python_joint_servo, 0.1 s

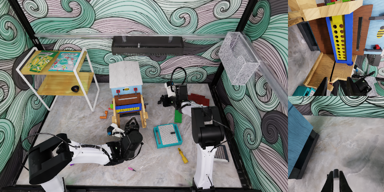R joints 6 122 76 5 -26 2, 536 -174 85, 65 51 -57, 41 -86 -31, 10. L joints -62 102 49 28 -57 -105, 318 -6 162, 97 -6 -22, 21 -12 97, 32. Camera -124 -68 885, 65 1 -76, 1 -100 0
right.servo_j([0.111, 2.126, 1.332, 0.092, -0.453, 0.038])
right.gripper.move(0.010)
left.servo_j([-1.076, 1.781, 0.854, 0.495, -0.996, -1.836])
left.gripper.move(0.032)

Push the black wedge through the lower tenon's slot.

right.servo_j([0.082, 2.069, 1.295, -0.044, -0.544, 0.203])
right.gripper.move(0.000)
left.servo_j([-1.124, 1.777, 0.834, 0.578, -0.876, -1.682])
